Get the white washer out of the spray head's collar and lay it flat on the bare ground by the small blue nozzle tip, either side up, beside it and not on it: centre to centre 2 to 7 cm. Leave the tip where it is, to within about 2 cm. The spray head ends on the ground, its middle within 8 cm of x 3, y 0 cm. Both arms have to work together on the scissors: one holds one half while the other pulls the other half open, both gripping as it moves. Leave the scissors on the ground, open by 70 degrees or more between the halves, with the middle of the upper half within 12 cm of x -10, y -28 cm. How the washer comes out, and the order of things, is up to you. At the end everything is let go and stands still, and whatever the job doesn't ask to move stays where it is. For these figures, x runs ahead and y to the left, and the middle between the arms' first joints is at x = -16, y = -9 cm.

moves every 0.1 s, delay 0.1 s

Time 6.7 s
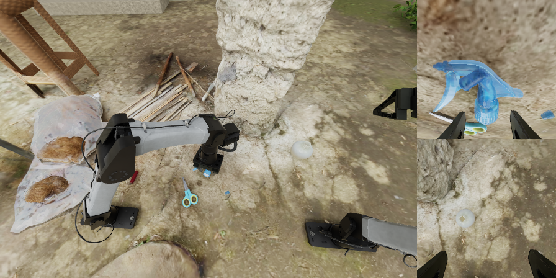C558 R618581318503588548600501492092 L491651304492597479595501469053

L498508499
L497510498
L497510498
L497507498
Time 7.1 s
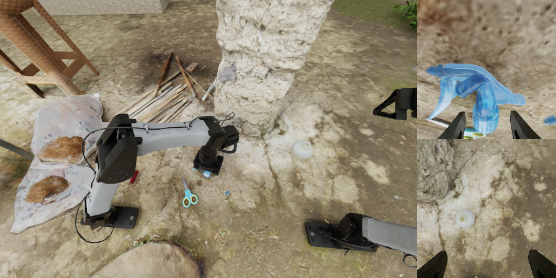C558 R618581318503588548600501492092 L491653304492597479595501469053

L497504499
L497502500
L498502500
L498501500
L498501500
L498501500
hold
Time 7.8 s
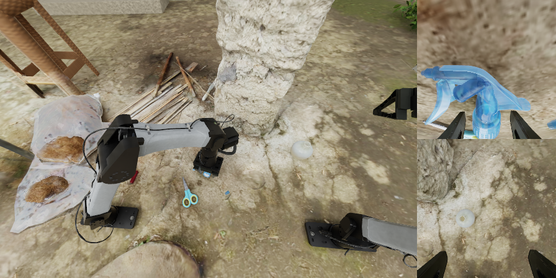C558 R618581318503588548600501492092 L491655303491597479595502469053

hold
hold
hold
L500500500500500500460
L500500500500500500460
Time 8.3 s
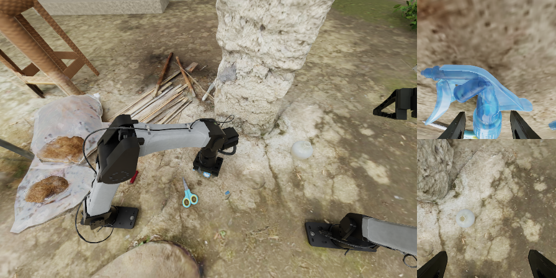C558 R618581318503588548600501492092 L490655303491597478595502469042

L500500500500500500469
L500500500500500500471
L500500500500500500471
L500500500500500500471
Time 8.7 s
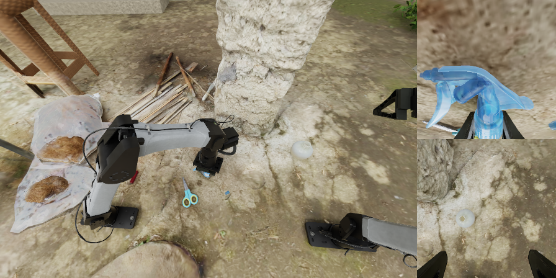C558 R618581318503588548600501492092 L490655303491597478595502469030

L506484503501500496490
L511468506503500493490
L515460504506499492490
L519453502509498491490
L519463494513496492490
L517473490516494493490
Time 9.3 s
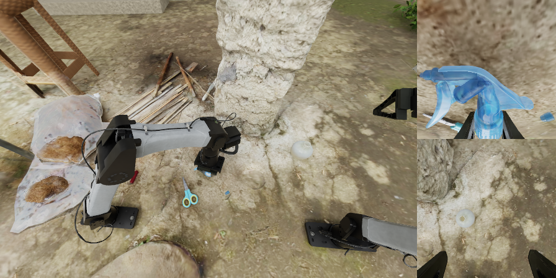C558 R618581318503588548600501492092 L492651302492598481595501469030

L516483491515493494490
L511490494512493497490
L509492499509493498490
L509492502508494498490
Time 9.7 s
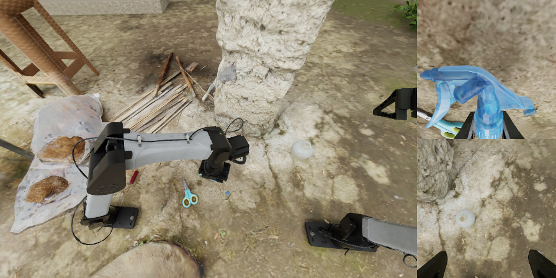C558 R618581318503588548600501492092 L498650297496600492596502473030

L508492502507496497490
L508494502505497497490
L507496501504498498490
L506498500503499499490
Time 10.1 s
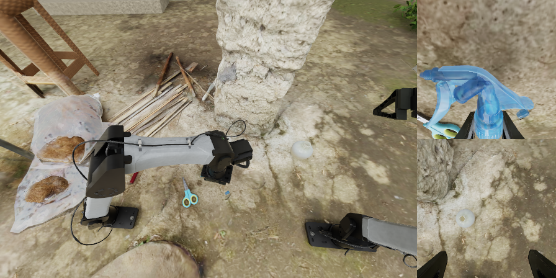C558 R618581318503588548600501492092 L500650296497600497597502476030

L507499500
L507499501
L506498503
L506496505
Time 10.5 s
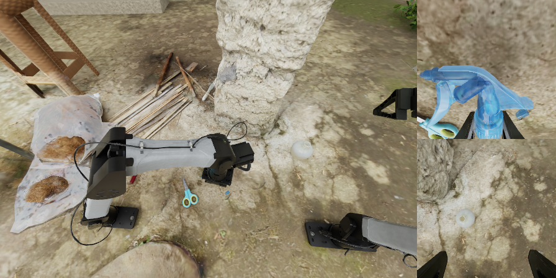C558 R618581318503588548600501492092 L500651295496600497597503476030

L506495505
L506495505
L506495505
L506495505
L505495504
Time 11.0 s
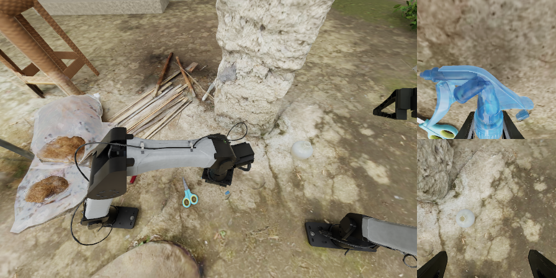C558 R618581318503588548600501492092 L500651295496600498597503476030

L504496503
L502498501
L501498501
hold
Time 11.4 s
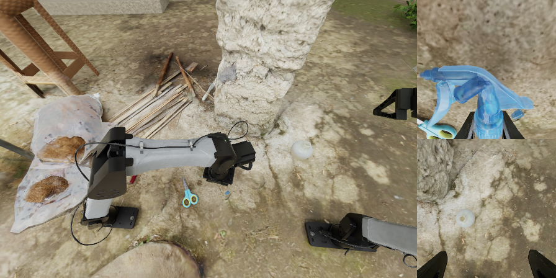C558 R618581318503588548600501492092 L502650296498600499597502476030

hold
L496498499502500500490
L493496498504500499490
L492498497509500498490
L489499495512500498490
L491495496517500496490
